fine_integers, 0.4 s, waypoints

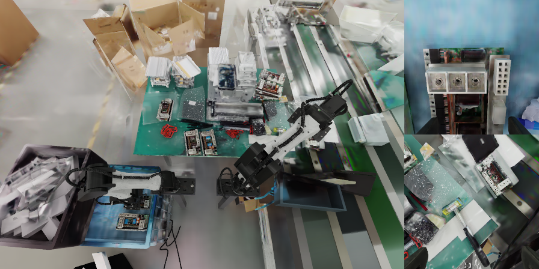R 215 -410 240, 41 -38 -83, -68 -74 0, 94. L -42 382 -192, 0 21 -98, 100 -2 0, 68. Camera -185 36 905, 46 -1 -89, 2 -100 2
21464,-40952,23953,26271,-10214,7968,9374,-4219,38176,-19201,-21311,-20937,-2241,6780

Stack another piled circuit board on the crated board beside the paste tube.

21492,-40972,23965,26272,-10213,7979,9400,-3609,33782,-4287,-22473,-21230,-1442,6796
